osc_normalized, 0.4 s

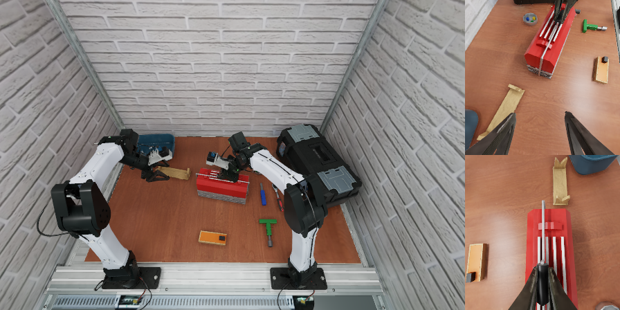R 359 -13 159, 11 59 -80, 98 -20 -1, 15. L 362 215 186, 12 -66 -74, -98 -18 0, 59. Camera -123 -59 886, 64 0 -77, 0 -100 1

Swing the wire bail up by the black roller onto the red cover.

[0.058, -0.012, -0.007, 0.000, 0.000, 0.000, 1.00, 0.000, 0.000, 0.000, 0.000, 0.000, 0.000, -0.37]
